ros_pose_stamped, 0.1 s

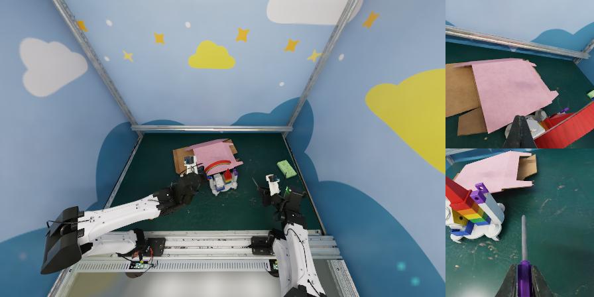R 239 -268 105, 74 44 -51, 36 -90 -24, 14. L 298 33 220, 91 -24 -33, -14 -95 29, 0. Camera -52 -56 800, 63 -2 -78, -1 -100 2
right_pose: {position: {x: 0.2386, y: -0.2680, z: 0.1055}, orientation: {x: -0.863, y: -0.106, z: -0.453, w: 0.197}}
right_gripper: {position: 0.0141}
left_pose: {position: {x: 0.2985, y: 0.0329, z: 0.2200}, orientation: {x: 0.815, y: 0.025, z: 0.556, w: 0.163}}
left_gripper: {position: 0.0000}

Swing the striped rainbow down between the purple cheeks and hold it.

right_pose: {position: {x: 0.2336, y: -0.2399, z: 0.1132}, orientation: {x: -0.865, y: -0.069, z: -0.453, w: 0.207}}
right_gripper: {position: 0.0000}
left_pose: {position: {x: 0.3047, y: 0.0036, z: 0.2265}, orientation: {x: 0.824, y: -0.017, z: 0.550, w: 0.136}}
